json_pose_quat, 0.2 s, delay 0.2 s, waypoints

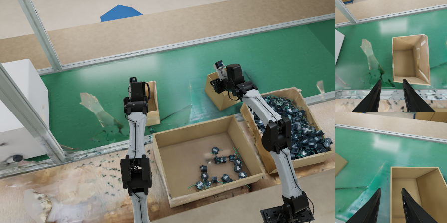R 665 -175 157, 76 22 -61, 29 -96 0, 45. L 572 255 218, 68 11 -73, 2 -99 -13, 45. Camera -154 251 1205, 54 -12 -83, -21 -98 0
{"right": {"position": [0.665, -0.175, 0.157], "rotation": [0.063, -0.889, -0.130, -0.435], "gripper": 0.045}, "left": {"position": [0.572, 0.255, 0.218], "rotation": [0.064, -0.929, 0.014, -0.363], "gripper": 0.045}}

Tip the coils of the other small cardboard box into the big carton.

{"right": {"position": [0.637, -0.183, 0.188], "rotation": [0.069, -0.910, -0.131, -0.388], "gripper": 0.046}, "left": {"rotation": [0.063, -0.930, 0.015, -0.363]}}
